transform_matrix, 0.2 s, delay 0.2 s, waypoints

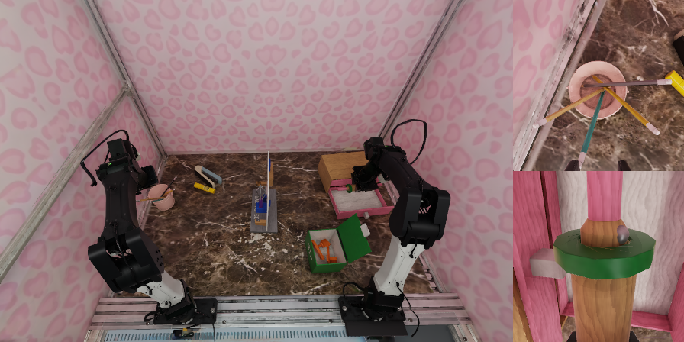R 412 -347 122, 17 2 -99, -98 -11 -17, 27. L 370 461 237, 48 19 -86, 39 -92 1, 26. Camera -114 59 873, 64 1 -77, -1 -100 -2
right matrix: 0.115 -0.979 0.170 0.412 -0.993 -0.113 0.024 -0.347 -0.004 -0.172 -0.985 0.122; gripper: 0.027
left matrix: 0.785 0.393 0.478 0.370 0.342 -0.920 0.194 0.461 0.516 0.012 -0.857 0.237; gripper: 0.026

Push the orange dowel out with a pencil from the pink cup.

right matrix: 0.091 -0.996 0.002 0.387 -0.996 -0.091 0.010 -0.363 -0.009 -0.002 -1.000 0.104; gripper: 0.018
left matrix: 0.784 0.389 0.484 0.369 0.337 -0.921 0.194 0.461 0.521 0.011 -0.854 0.238; gripper: 0.025
